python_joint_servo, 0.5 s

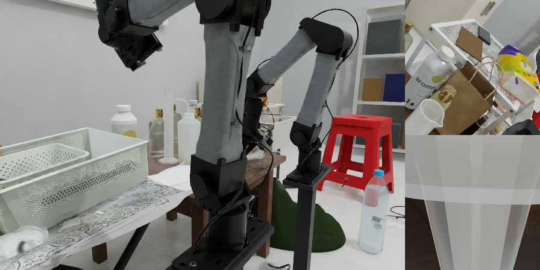R joints -4 76 36 -42 -16 112, 216 -197 24, 15 27 -95, -91 41 -3, 19. L joints -7 84 73 -7 61 -22, 372 36 343, 35 -92 -15, -71 -37 60, 57. Camera -215 582 263, 59 -79 -19, -80 -60 0
right.servo_j([-0.070, 1.326, 0.620, -0.731, -0.284, 1.946])
right.gripper.move(0.019)
left.servo_j([-0.128, 1.465, 1.279, -0.119, 1.061, -0.382])
left.gripper.move(0.057)

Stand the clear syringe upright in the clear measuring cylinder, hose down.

right.servo_j([-0.046, 1.320, 0.591, -0.713, -0.277, 1.961])
right.gripper.move(0.062)
